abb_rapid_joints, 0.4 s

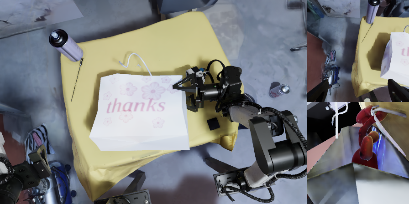R joints 2 111 40 49 -79 95, 345 -53 118, 14 99 -7, -44 0 -90, 92. L joints 42 78 107 -87 21 31, 244 366 354, 61 6 -79, 9 -100 -1, 93. Camera 209 16 928, 16 2 -99, -21 -98 -5
T_ROB_R: MoveAbsJ [1.5,111.3,40.4,49.2,-79.5,94.8], vmax, fine, tool0;
T_ROB_R: g_MoveTo 92.5;
T_ROB_L: MoveAbsJ [42.0,77.9,106.6,-86.8,21.2,31.1], vmax, fine, tool0;
T_ROB_L: g_MoveTo 92.9;

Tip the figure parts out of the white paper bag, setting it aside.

T_ROB_R: MoveAbsJ [1.0,113.2,43.5,44.8,-79.5,99.8], vmax, fine, tool0;
T_ROB_R: g_MoveTo 51.9;
T_ROB_L: g_MoveTo 94.0;
